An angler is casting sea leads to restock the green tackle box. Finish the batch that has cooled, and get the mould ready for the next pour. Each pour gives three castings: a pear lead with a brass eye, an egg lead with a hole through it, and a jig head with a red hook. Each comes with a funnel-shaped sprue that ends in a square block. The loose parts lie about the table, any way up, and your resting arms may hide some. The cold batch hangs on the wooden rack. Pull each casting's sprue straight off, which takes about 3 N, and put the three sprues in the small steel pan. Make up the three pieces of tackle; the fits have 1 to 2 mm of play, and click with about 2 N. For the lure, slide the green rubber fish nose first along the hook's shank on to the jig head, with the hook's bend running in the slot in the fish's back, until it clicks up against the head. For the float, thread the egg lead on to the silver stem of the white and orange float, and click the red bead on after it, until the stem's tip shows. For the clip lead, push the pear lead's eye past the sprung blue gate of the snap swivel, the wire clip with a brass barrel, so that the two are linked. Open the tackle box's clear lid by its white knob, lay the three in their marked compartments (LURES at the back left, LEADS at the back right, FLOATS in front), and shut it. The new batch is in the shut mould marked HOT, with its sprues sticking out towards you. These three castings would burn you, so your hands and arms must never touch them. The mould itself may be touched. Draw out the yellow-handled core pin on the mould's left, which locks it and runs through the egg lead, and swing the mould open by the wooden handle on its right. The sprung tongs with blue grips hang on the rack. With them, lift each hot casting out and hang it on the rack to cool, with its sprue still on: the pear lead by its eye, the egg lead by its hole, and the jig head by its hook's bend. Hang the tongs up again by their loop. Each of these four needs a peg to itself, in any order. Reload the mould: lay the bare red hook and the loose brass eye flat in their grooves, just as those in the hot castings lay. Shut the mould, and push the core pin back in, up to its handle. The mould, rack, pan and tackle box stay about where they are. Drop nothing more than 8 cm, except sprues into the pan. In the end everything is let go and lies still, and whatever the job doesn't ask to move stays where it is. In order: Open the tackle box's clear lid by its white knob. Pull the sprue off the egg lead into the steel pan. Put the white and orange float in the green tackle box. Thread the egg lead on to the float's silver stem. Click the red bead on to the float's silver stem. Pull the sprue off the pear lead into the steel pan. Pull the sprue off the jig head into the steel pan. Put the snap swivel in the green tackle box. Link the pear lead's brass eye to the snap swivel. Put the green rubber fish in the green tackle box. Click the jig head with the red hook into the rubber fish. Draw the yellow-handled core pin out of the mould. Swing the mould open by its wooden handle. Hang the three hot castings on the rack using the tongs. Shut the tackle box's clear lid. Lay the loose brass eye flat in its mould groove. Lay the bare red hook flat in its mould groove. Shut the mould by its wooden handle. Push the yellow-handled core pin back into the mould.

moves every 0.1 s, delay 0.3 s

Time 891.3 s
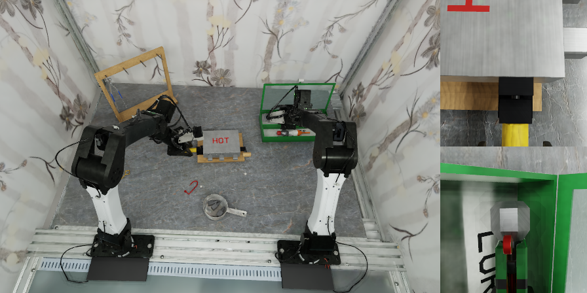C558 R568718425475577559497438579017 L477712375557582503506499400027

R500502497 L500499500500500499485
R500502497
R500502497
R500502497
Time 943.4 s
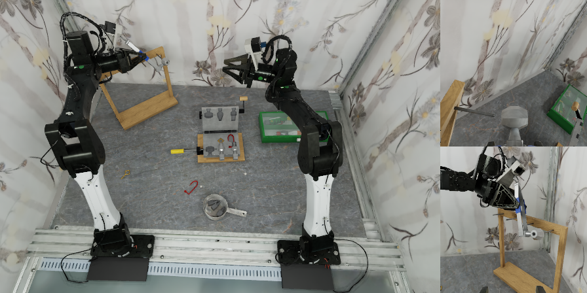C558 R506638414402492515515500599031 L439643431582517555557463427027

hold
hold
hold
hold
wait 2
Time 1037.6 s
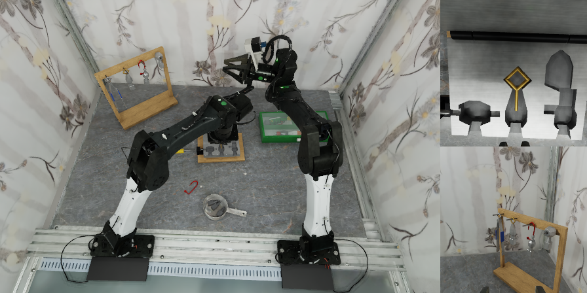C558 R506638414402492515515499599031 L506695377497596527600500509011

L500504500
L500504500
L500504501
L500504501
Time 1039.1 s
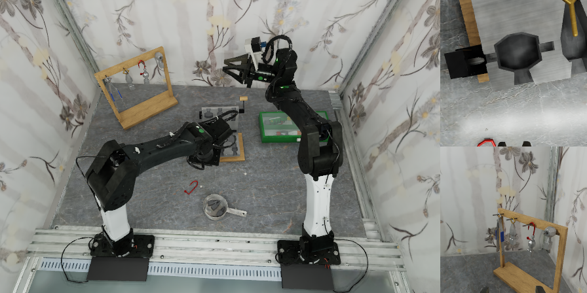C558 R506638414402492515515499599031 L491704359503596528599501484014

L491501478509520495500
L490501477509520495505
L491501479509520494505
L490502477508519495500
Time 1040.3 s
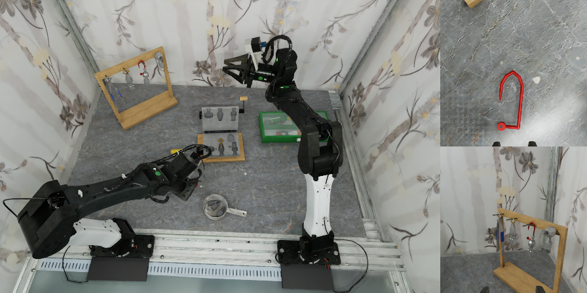C558 R506638414402492515515499599031 L476710337523591534583500444019

L500499494504507497500
L499500494504507497500
L501499496504506497500
L502498498503505497500
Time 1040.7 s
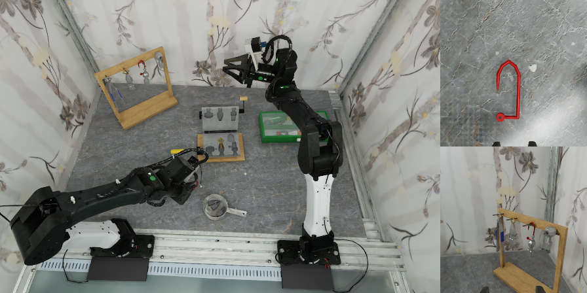C558 R506638414402492515515499599031 L474711335526590534580500439019

L504497500503504497500
L504497501503503497500
L504497501503502497500
L504497501503502497500
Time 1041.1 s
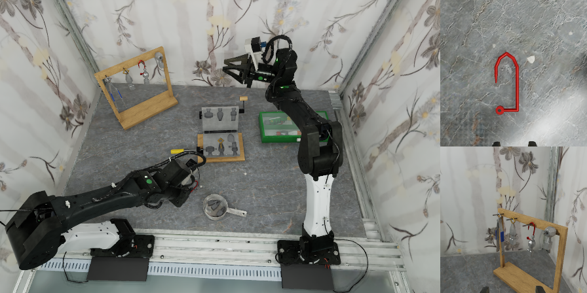C558 R506638414402492515515499599031 L473711333527590534578500437019

L503498501503502498500
L503499501
L502499500
hold
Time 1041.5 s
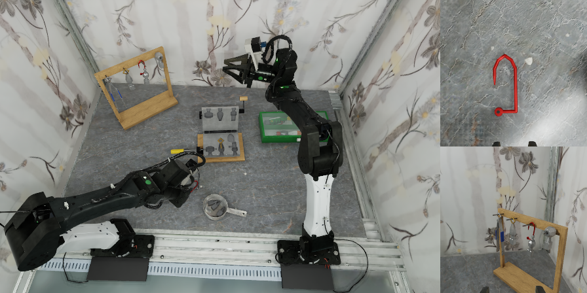C558 R506638414402492515515499599031 L474711334529589535577500436019

hold
hold
hold
L501511505500498500500
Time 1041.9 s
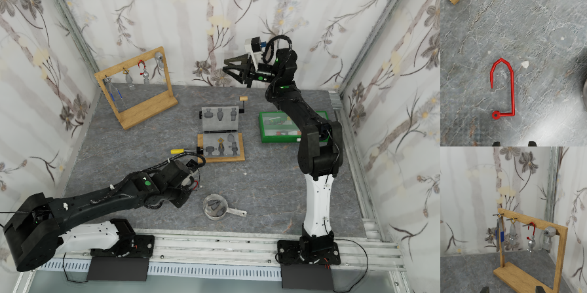C558 R506638414402492515515499599031 L475710334531588535576500435019

L503520508500497500500
L503524510500496501500
L504522510500496500500
L506516512501496499500
L505513513502495499500
L503511511501495499500
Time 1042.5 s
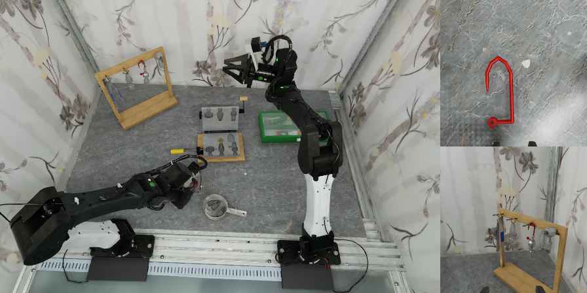C558 R506638414402492515515499599031 L475716334529589534576500435019

L501510510501496499500
L501509509501496499500
L500510508500496500500
L500511507500497500500
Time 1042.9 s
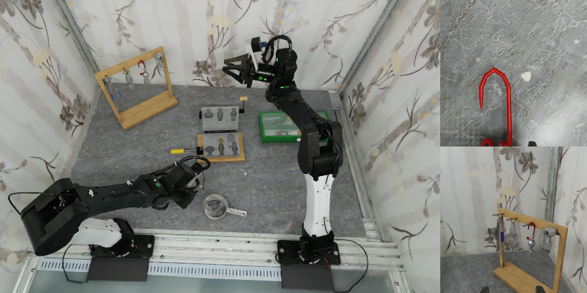C558 R506638414402492515515499599031 L477720336530589535576500435019

L499511507500497500500
L498508506500497500500
L497505505500497501500
L497504504499497501500
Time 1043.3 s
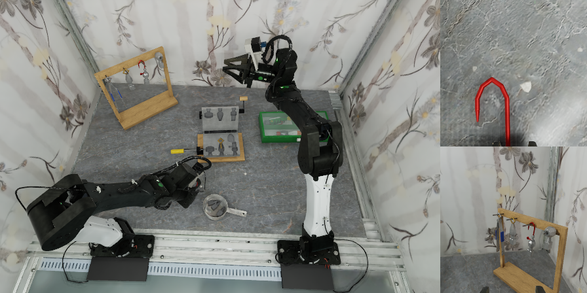C558 R506638414402492515515499599031 L479722337531588536576500435019

L496504504499497501500
L496504504499497501500
L496503504499497501500
L497503502
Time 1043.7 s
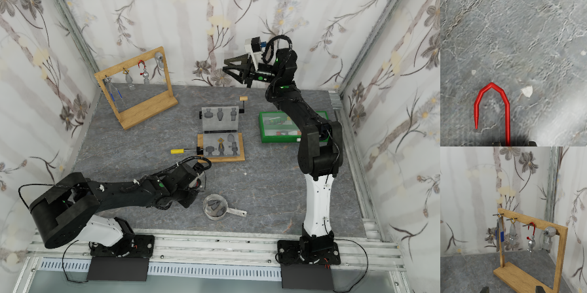C558 R506638414402492515515499599031 L479723338531588536577499436019

L497503500
L497503499
L497503499
L496503499
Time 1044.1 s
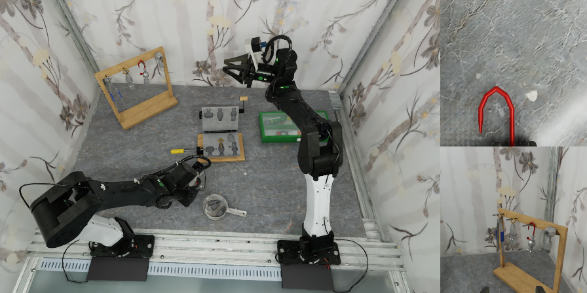C558 R506638414402492515515499599031 L479723339531588537577499437019

L496503498
L496503497
L497503497
L497503497
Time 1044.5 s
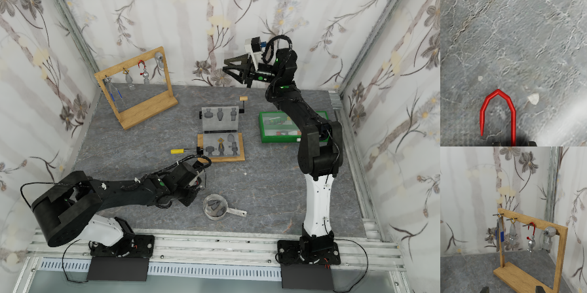C558 R506638414402492515515499599031 L479723339531588537578499438019

L497503497499500502481
L497503497499500502481
L499503496498501500494
L501502495
L501502496
L501502496
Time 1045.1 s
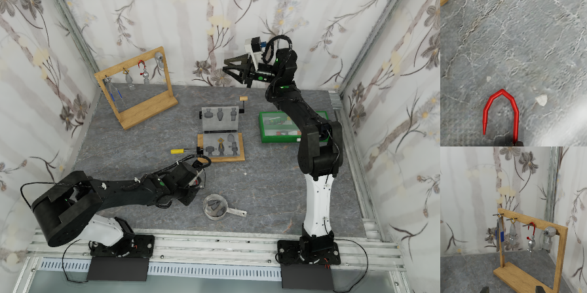C558 R506638414402492515515499599031 L478723340529588539579501439003

L501502496
L501502496
L501502496
L501502496
L500502496
L501502496
L501502496
L501502496
L500502496
L500502496
L500502496
L500502496
L500502496
L500488497
L500474497
L508459506500497500498
L517446521503492498498
L531436540508486496498
L535435548509481495498
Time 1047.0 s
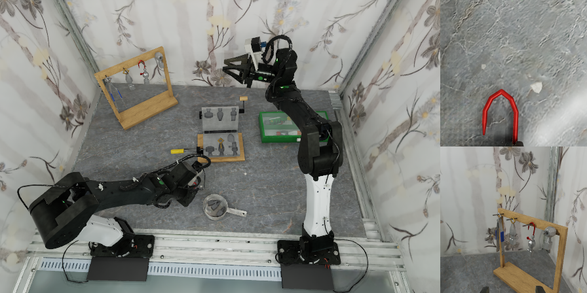C558 R506638414402492515515499599031 L477722337527590533578499438003

L535444551508478497498
L534448553508475497498
L531456552509476497498
L528461549510477497498
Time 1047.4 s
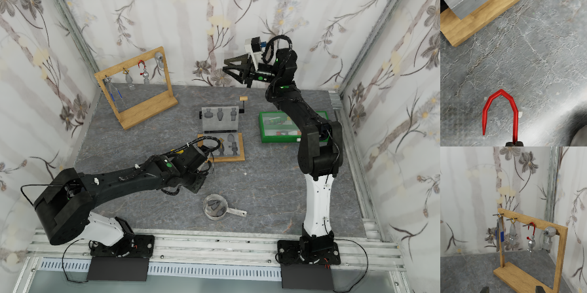C558 R506638414402492515515499599031 L486707345526590534584496446003

L525465545510478497498
L526469546511478497498
L528471547511478496498
L528473547512479496498
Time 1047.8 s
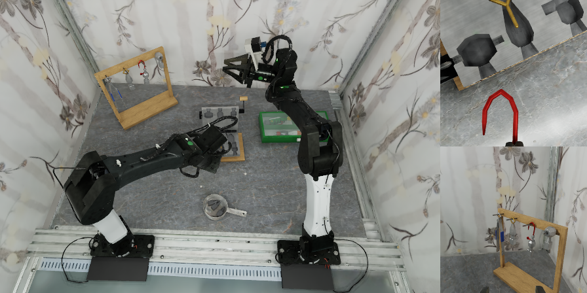C558 R506638414402492515515499599031 L497699357519591538593496464003

L528479547512479496498
L528483547512479496498
L527486544511480496498
L519485535511484497498
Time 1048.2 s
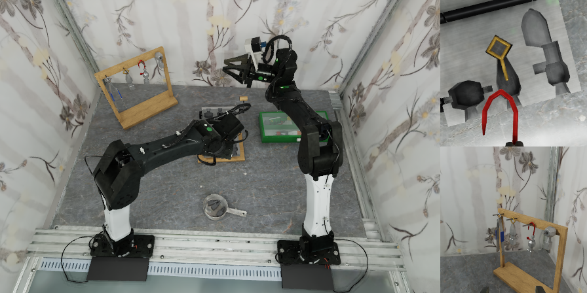C558 R506638414402492515515499599031 L506697368512590541598495482003

L514487529511486498498
L511487526511488499498
L514488527511490499498
L512490525511491499498
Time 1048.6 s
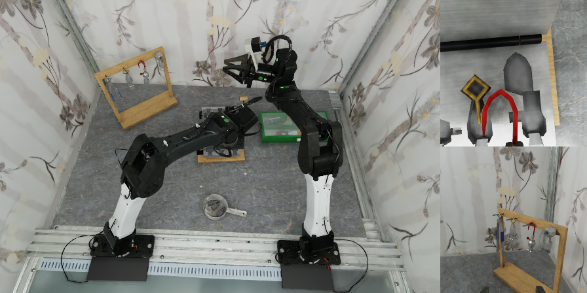C558 R506638414402492515515499599031 L514699377506590543600495497003

L508490520510493499498
L506488517510495500498
L506487516510496500498
L507487517511497500498
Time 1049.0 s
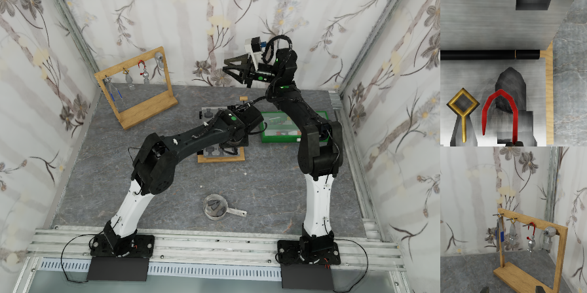C558 R506638414402492515515499599031 L517703381502590543600496505003

L506488516511498500498
L506489516510498500498
L507486516511498499498
L507485516511498499498
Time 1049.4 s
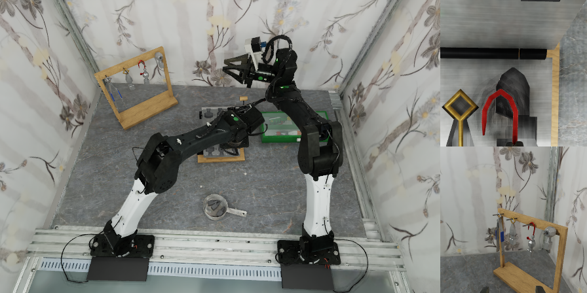C558 R506638414402492515515499599031 L516705381499591542600498506003

L507482516511498498498
L507481516512498498498
L507481516512498498498
L507481516512498498498
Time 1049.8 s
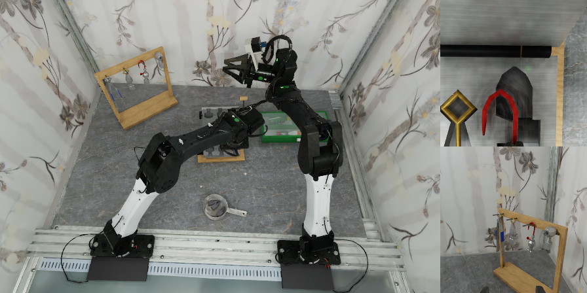C558 R506638414402492515515499599031 L516707381498591541600499507003

L507482515511498498498
L505484513509498498498
L502488509506499499498
L500493505503499500498
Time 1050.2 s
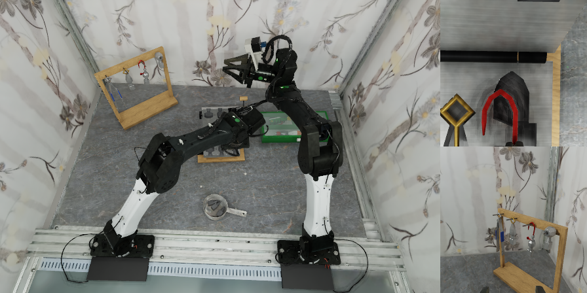C558 R506638414402492515515499599031 L517706382498590544600499507003

L499496501
L500497500
hold
L499501498
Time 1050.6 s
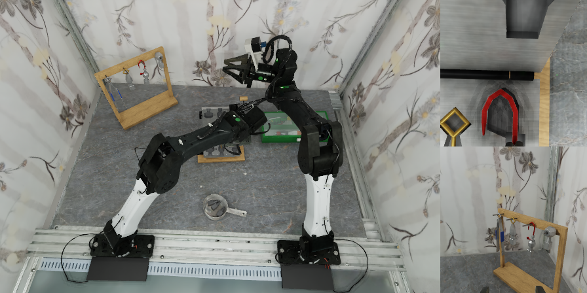C558 R506638414402492515515499599031 L518703385499587550600497508003

L499501498
L499501498
hold
hold
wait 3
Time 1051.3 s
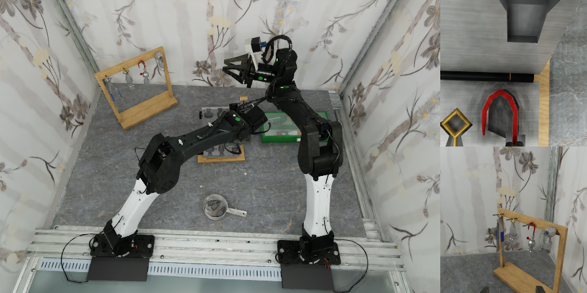C558 R506638414402492515515499599031 L518702385498586550600497508003

L502505499
L503509499498501500498
L503512499
L503512499
L503515500498501501498
L503518500497501502498
L503521500497501502498
L503521499497501502498
L502517499497501502498
L502513499
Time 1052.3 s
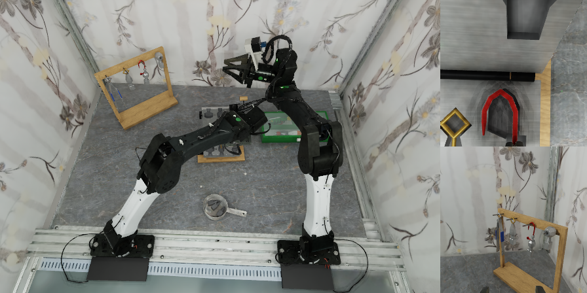C558 R506638414402492515515499599031 L518704385498587550600498508003

L502511499
L502510499
L502509499
L502509499
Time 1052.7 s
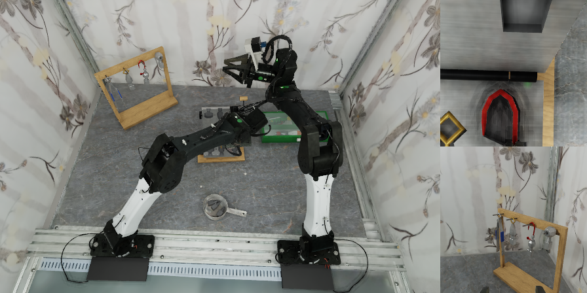C558 R506638414402492515515499599031 L518706385497587549600499508003

L501508498
L501506498
L500503499
L500503499
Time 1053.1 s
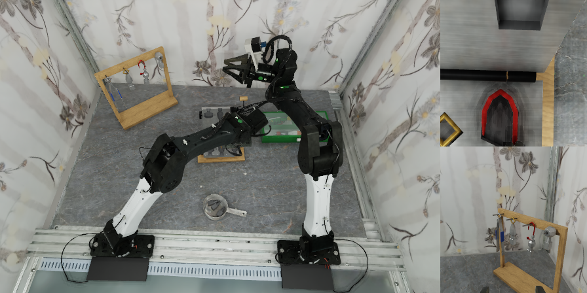C558 R506638414402492515515499599031 L519708385496588548600500508003

L501503499
L501503499
L500503499
L500503499
L500503499
L500503499
L500503499
L500503499
L500503499500500500514
L500503499500500500508
L500502499500500500505
L498501500
L497502500
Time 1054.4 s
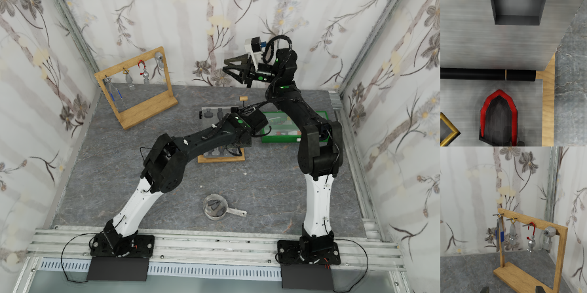C558 R506638414402492515515499599031 L519708385497588548600500508008

L497502500
L497502500
L497502499
L497501499
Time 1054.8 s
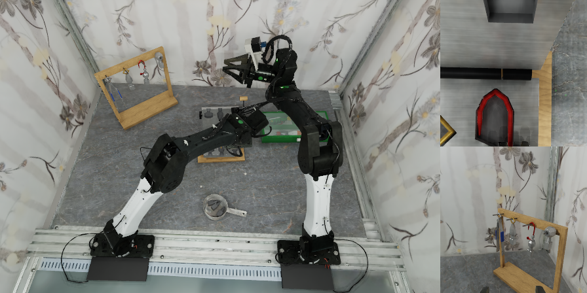C558 R506638414402492515515499599031 L519708385497588548600499508010

L497497499
L497494499
L497484494
L498474488
L499464484
L500455482
L500456489503498498500
L498460496504497497500
L497464502505497496500
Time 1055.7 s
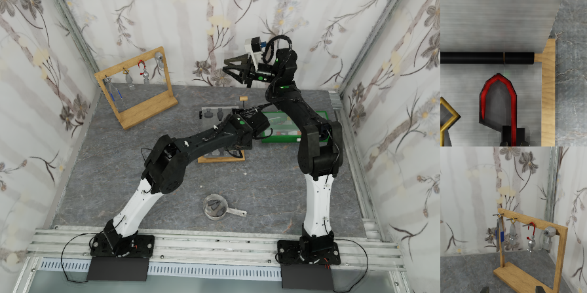C558 R506638414402492515515499599031 L519708381495589545600503506010

L497465504505497496500
L498465505506497495500
L499465505506497495500
L499469504506498495500
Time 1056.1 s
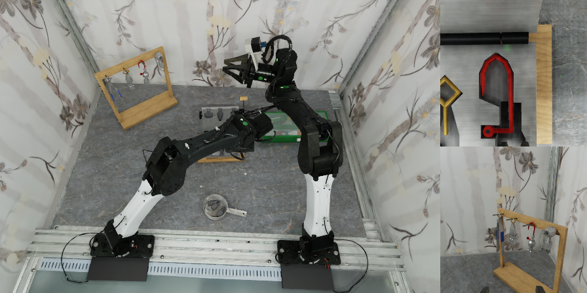C558 R506638414402492515515499599031 L520706378494590544600505505010

L499476504505498497500
L498488504503499499500
L498500503
L498506501
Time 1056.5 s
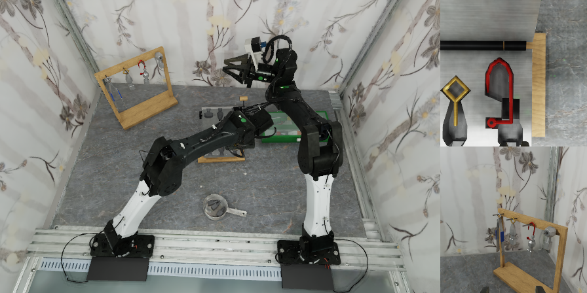C558 R506638414402492515515499599031 L520699378497589546600500506010

L498507501
L498506501
L499507500
L499507500
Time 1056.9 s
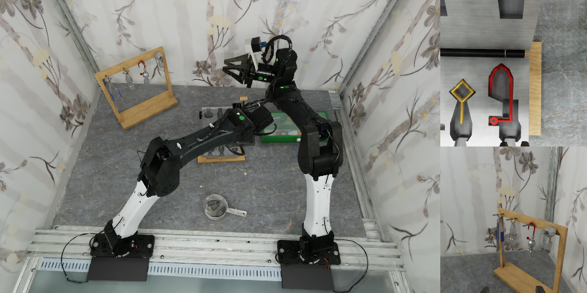C558 R506638414402492515515499599031 L520695379498588548600499507010

L499506500
L499506500
L499506500
L499506500
R503506500497507497500 L488504500500507500510
R507513499494514495500 L478500499501515499510
R510516498492520493500 L471490499503521497516
R512510496493523492500 L478468505507525490511
